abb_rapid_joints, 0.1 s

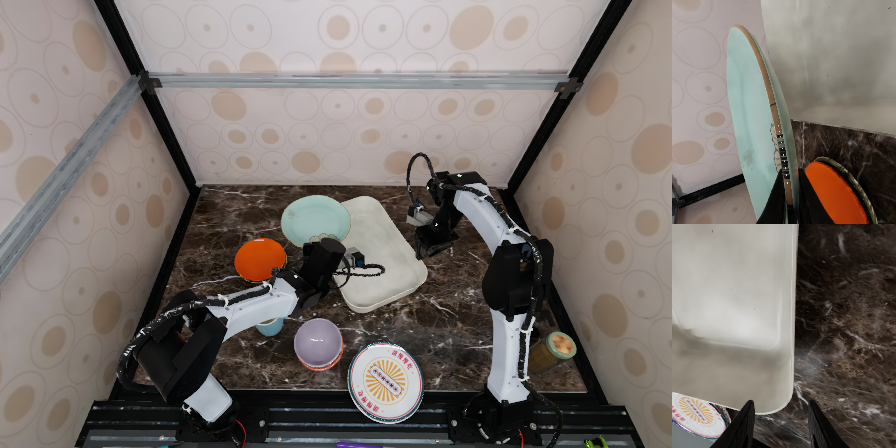R joints 12 125 116 -86 -13 -16, 388 -191 116, -12 21 -97, 42 -87 -25, 40. L joints -41 92 53 3 -37 65, 385 98 152, 89 2 -46, -46 -4 -89, 9. Camera -125 52 874, 63 0 -77, 1 -100 0
T_ROB_R: MoveAbsJ [12.5,125.0,116.0,-85.9,-13.2,-15.6], vmax, fine, tool0;
T_ROB_R: g_MoveTo 39.6;
T_ROB_L: MoveAbsJ [-41.2,91.6,52.8,3.4,-37.1,65.0], vmax, fine, tool0;
T_ROB_L: g_MoveTo 8.8;

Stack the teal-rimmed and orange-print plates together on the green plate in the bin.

T_ROB_R: MoveAbsJ [10.4,114.2,101.0,-80.2,-22.3,-16.9], vmax, fine, tool0;
T_ROB_R: g_MoveTo 40.4;
T_ROB_L: MoveAbsJ [-45.0,101.9,62.8,-7.1,-40.7,58.4], vmax, fine, tool0;
T_ROB_L: g_MoveTo 0.0;
